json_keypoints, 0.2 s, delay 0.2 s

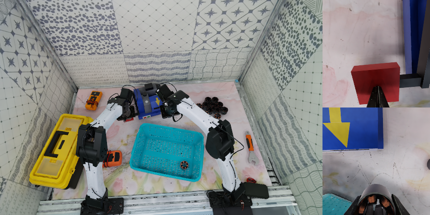R 429 -43 131, 34 4 -94, 19 -98 2, 42. L 463 200 70, 33 5 -94, 13 -99 0, 2. Camera -108 22 995, 56 -2 -83, -6 -100 -1
{"right": {"points": [389.0, -48.0, 244.1, 423.6, -12.2, 130.5, 435.4, -73.4, 132.0]}, "left": {"points": [423.5, 193.7, 183.0, 464.4, 188.6, 69.8, 461.4, 210.5, 69.8]}}

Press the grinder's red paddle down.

{"right": {"points": [383.0, -123.1, 244.3, 417.8, -94.9, 130.1, 426.1, -145.4, 131.6]}, "left": {"points": [431.3, 191.7, 211.5, 467.5, 186.2, 96.7, 464.7, 208.0, 96.9]}}
